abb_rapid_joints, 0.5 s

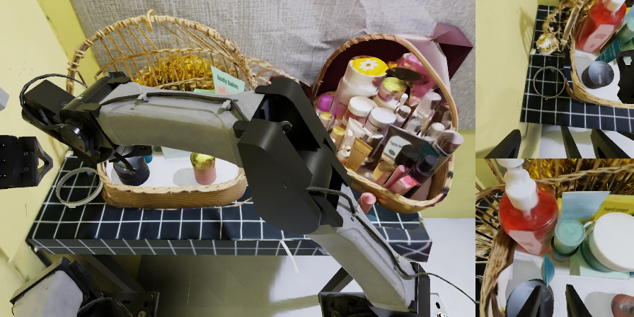R joints 68 134 122 -53 41 53, 304 208 127, 72 4 -69, 8 -100 3, 26. L joints 45 45 55 -69 23 34, 173 337 203, 59 5 -80, 9 -100 0, 73. Camera -90 0 551, 62 1 -78, 1 -100 0
T_ROB_R: MoveAbsJ [68.2,133.7,122.3,-53.5,41.2,52.7], vmax, fine, tool0;
T_ROB_R: g_MoveTo 26.0;
T_ROB_L: MoveAbsJ [45.1,45.5,55.2,-69.3,23.1,33.9], vmax, fine, tool0;
T_ROB_L: g_MoveTo 73.1;

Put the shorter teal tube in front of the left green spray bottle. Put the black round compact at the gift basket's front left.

T_ROB_R: MoveAbsJ [68.8,131.1,123.9,-56.9,41.5,53.6], vmax, fine, tool0;
T_ROB_R: g_MoveTo 25.8;
T_ROB_L: g_MoveTo 72.9;
